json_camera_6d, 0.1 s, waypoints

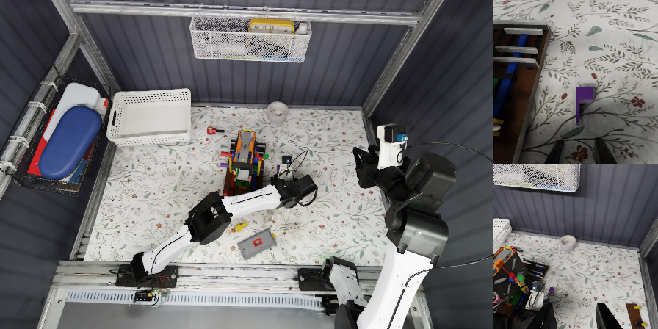R 287 -33 650, -18 -63 76, 98 -16 11, 37. L 131 49 1040, -4 -36 93, 100 5 6, 26. Camera 981, 2 -48 -88
{"right": {"position": [0.287, -0.033, 0.650], "rotation": [-0.052, -0.764, -0.643, 0.982, -0.157, 0.106], "gripper": 0.037}, "left": {"position": [0.131, 0.049, 1.040], "rotation": [0.069, -0.932, -0.356, 0.997, 0.050, 0.061], "gripper": 0.026}}

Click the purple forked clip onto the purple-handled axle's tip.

{"right": {"position": [0.287, -0.033, 0.650], "rotation": [-0.052, -0.764, -0.643, 0.982, -0.157, 0.106], "gripper": 0.037}, "left": {"position": [0.130, 0.042, 1.069], "rotation": [0.061, -0.938, -0.342, 0.997, 0.040, 0.069], "gripper": 0.025}}
